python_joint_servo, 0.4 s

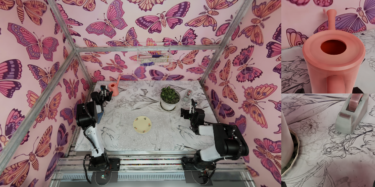R joints -3 87 20 39 -2 3, 372 -316 69, 88 -1 -47, -5 -100 -7, 92. L joints 13 126 64 46 32 9, 556 346 92, 92 -32 -22, -33 -94 1, 51. Camera -117 60 895, 63 0 -78, -1 -100 -1
right.servo_j([-0.046, 1.522, 0.358, 0.686, -0.033, 0.049])
right.gripper.move(0.092)
left.servo_j([0.225, 2.195, 1.124, 0.799, 0.559, 0.154])
left.gripper.move(0.051)

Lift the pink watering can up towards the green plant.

left.servo_j([0.225, 2.195, 1.124, 0.799, 0.556, 0.151])
left.gripper.move(0.010)
